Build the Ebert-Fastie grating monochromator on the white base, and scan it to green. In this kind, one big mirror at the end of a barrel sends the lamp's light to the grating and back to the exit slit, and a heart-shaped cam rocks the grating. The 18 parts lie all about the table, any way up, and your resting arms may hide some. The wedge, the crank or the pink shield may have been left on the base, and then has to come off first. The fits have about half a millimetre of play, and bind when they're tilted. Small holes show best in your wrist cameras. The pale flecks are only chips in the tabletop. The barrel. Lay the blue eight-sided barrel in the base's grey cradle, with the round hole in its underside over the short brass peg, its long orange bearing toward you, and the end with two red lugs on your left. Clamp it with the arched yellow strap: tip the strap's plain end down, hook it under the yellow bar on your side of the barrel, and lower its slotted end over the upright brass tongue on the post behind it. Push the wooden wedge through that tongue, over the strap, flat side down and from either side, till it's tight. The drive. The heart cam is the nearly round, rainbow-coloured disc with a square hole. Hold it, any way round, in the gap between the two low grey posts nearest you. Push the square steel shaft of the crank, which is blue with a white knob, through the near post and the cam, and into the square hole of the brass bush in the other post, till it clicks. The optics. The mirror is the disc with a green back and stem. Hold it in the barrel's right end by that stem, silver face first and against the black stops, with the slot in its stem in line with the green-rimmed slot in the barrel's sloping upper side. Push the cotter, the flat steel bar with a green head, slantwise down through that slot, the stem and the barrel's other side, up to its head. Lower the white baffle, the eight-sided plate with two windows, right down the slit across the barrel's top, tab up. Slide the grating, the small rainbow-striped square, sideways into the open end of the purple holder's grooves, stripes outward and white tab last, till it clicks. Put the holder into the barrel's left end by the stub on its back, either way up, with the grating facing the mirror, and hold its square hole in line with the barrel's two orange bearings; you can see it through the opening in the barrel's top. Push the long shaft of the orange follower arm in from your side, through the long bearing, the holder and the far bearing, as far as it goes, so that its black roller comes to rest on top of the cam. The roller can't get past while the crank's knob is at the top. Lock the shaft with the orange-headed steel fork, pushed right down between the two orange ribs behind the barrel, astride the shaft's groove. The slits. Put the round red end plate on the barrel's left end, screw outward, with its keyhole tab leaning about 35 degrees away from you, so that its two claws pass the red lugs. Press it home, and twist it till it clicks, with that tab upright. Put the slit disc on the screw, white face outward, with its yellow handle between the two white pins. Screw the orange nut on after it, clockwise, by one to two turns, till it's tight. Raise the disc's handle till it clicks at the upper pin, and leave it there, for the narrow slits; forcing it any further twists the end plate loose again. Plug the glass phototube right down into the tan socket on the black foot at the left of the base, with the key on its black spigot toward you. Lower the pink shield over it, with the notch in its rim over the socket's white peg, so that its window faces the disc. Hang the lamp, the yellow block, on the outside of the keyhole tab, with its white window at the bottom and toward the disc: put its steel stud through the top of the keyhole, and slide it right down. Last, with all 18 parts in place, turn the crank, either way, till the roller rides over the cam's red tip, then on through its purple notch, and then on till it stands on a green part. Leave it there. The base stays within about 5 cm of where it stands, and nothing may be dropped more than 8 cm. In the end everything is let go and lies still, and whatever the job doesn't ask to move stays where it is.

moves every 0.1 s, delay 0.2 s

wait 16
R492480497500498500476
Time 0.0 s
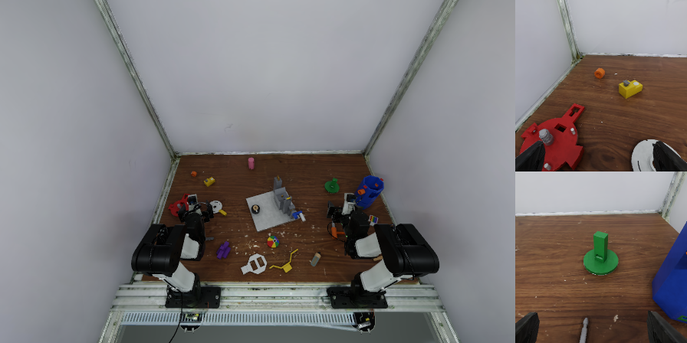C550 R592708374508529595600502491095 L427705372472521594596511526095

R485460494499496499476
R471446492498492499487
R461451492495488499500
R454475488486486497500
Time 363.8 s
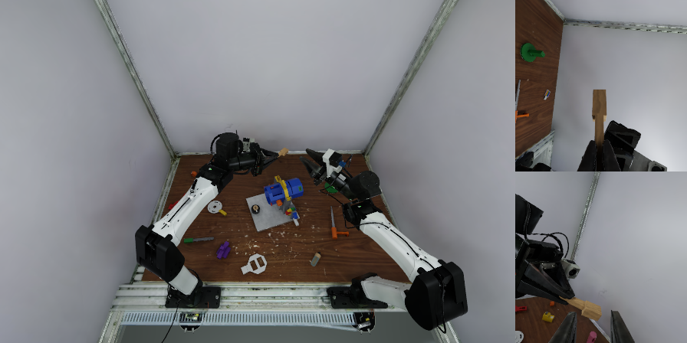C550 R537623368427471562568469566031 L517632376590521538517402512007

R502517504517507477500 L499503501
R502518504517506477500 L499503501
R502518505517506477500 L500503501
R502518505517506477500 L500503501
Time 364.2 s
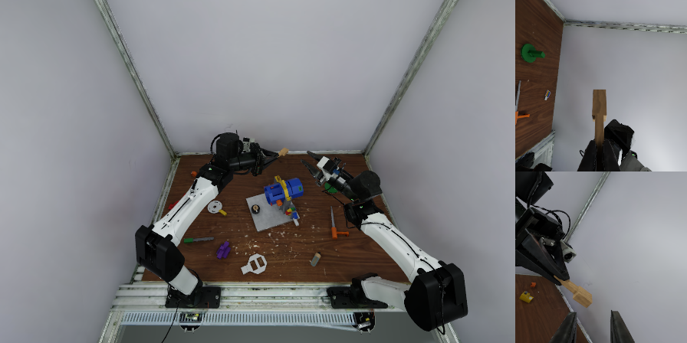C550 R538627369426476562564445555031 L517632376590521538518402512007

R501519505517506477500 L500503501
R500519506517505477500 L500503501
R500519506518505477500 L500503501
R499519508518504478500 L500503501
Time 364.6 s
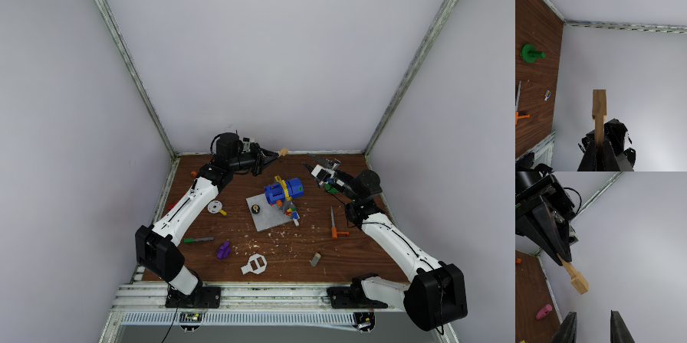C550 R539630370424480562553425540031 L517632376590521538518402512007

R498521509517504477500 L500503500
R493522514516504478500 L500503500
R489522517515504478500 L500502500
R489518516511503483500
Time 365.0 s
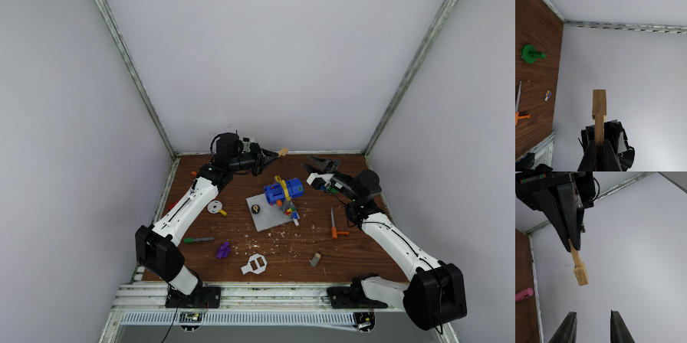C550 R540633371423483562538410521031 L517633376590521539518402512007

R489509515507502489500
R488499512505501494500
R487495512503501497500
R488496512
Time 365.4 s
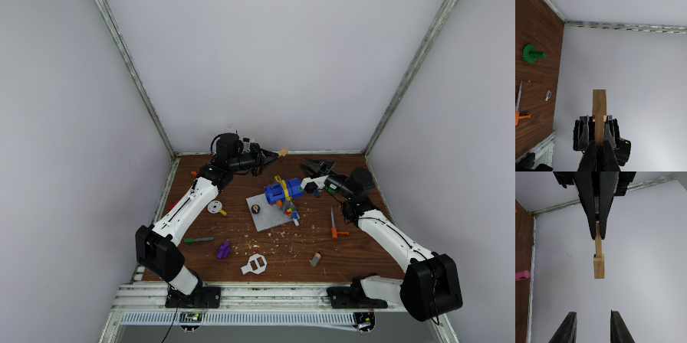C550 R538639375422488562524404512031 L517633376590521539518402512007

R489498512
R490498512
R490499512
R491499510
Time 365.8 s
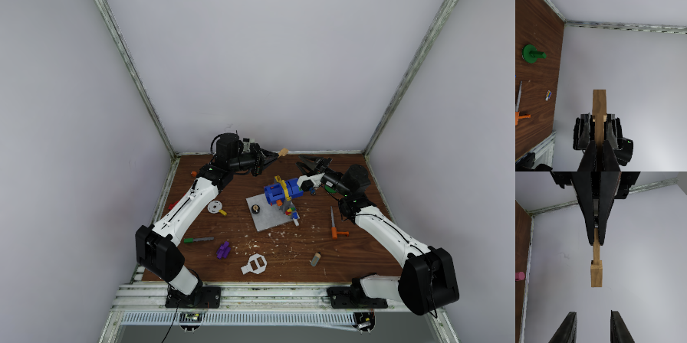C550 R535638377422488561523403510031 L517633376590521539518402512007

R493499509
R495499507
R495498507
R495498506
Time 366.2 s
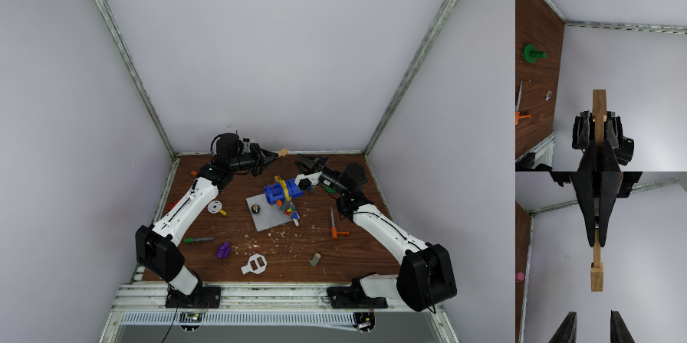C550 R534638378422488562523403510031 L517633376590522539518402512007

R495498506
R495499506
R495499506
R495499506
R495499506
R495499506
R495499506
R497500505
R499501503
R500501501
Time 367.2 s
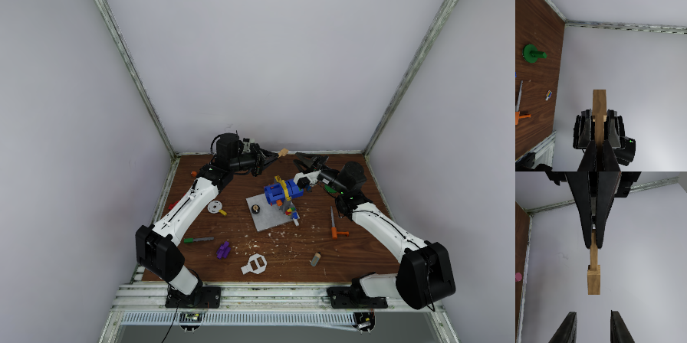C550 R533637379422488562522403510031 L517633376590522539518402512007

hold
hold
hold
R494499504
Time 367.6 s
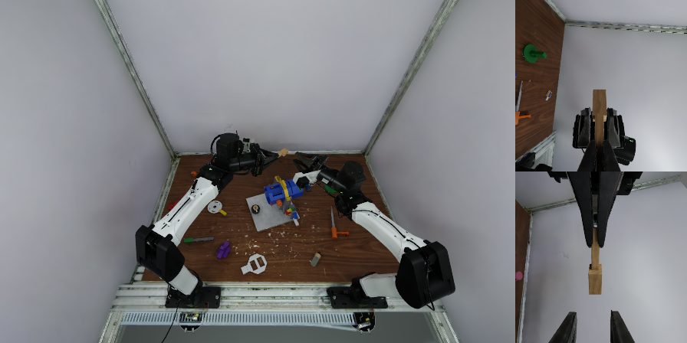C550 R533638380423489562522403510031 L517633376590522539518402512007

R490499508500498500500
R486498511500497499500
R486499511500497499500
R490499506
R491500504
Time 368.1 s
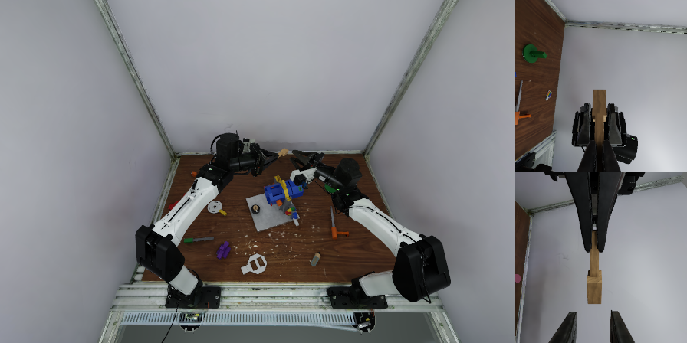C550 R530637383422489561521403511031 L517633376590522539518402512007

R492500504
R491500505
R492500506
R494500505
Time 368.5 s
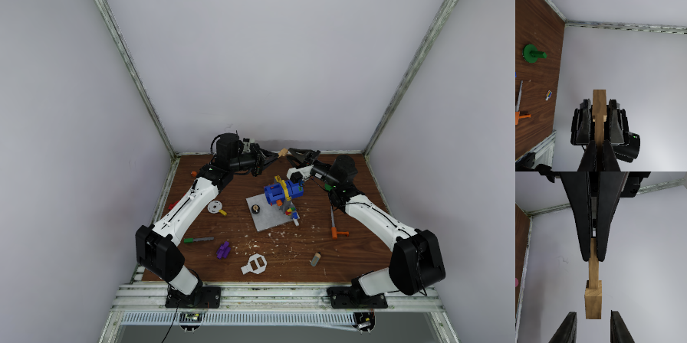C550 R527637384421490560521403511031 L517633376590522539518402512007

R495500506
R494500506
R494500505
R496501504
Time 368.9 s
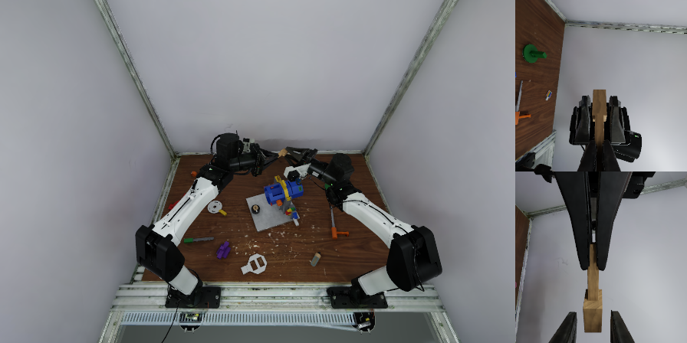C550 R525637386420490560521403511031 L517633376590522539518402512007

R498501502
hold
hold
hold
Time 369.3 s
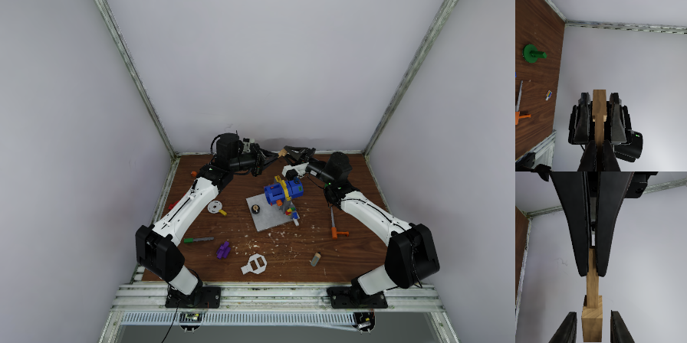C550 R524637387421490560521403511031 L517633376590522539518402512007

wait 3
R500501500500500500475
R500500500500500500475
R500500500500500500489
R500500500500500500493
R500500500500500500493
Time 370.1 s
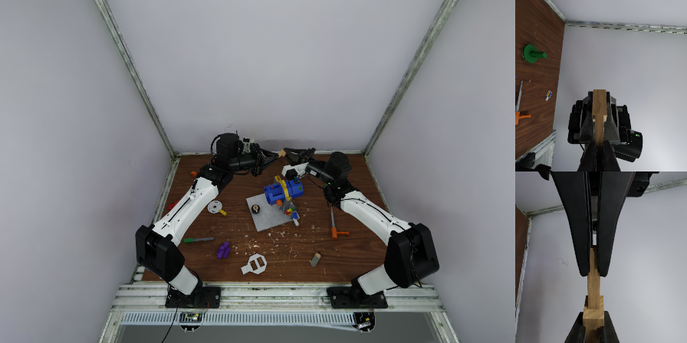C550 R524637387421490560521403511013 L517633376590522539518402512007

R500500500500500500493
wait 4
L500500500500500500514
L500500500500500500509
L500500500500500500507
hold
hold
